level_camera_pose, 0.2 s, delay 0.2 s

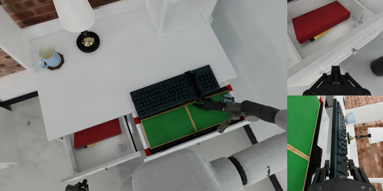R 256 999 294, -96 17 22, -12 -97 22, 42. L -276 1079 -72, 22 64 74, 96 -1 -27, 0. Camera 1028, 0 95 31, 100 0 0
R564750323404517522488403522042 L431770232522564574596499473000

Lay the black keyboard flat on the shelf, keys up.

R563753324404517521487403520041
